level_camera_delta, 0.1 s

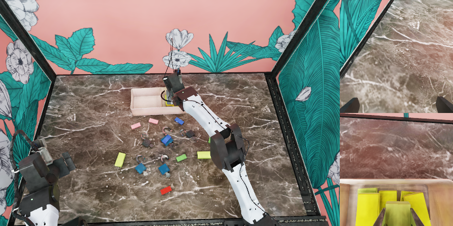R 41 864 587, 1 79 61, 100 -4 3, 28. L -416 782 244, -33 67 67, 90 0 44, 91. Camera 920, 0 87 49, 100 0 0

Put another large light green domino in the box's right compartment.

R493499502501497503488 L500500500500500500500
